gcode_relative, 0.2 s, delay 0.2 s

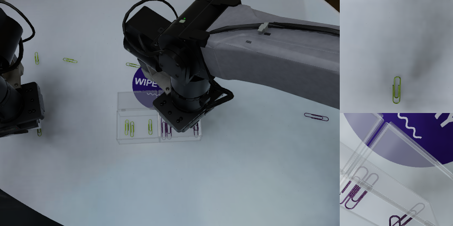R 247 -24 45, -1 -2 -100, 64 -77 0, 9. L 244 267 41, 0 1 -100, 24 -97 -1, 22. Camera 55 18 567, 36 -2 -93, -4 -100 0

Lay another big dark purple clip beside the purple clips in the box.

T1 G91 G1 X0.0 Y-1.0 Z-3.5 A0.0 B0.0 C-3.9 S5.0
T2 G91 G1 X0.1 Y0.4 Z-5.0 A0.0 B0.0 C0.0 S22.0
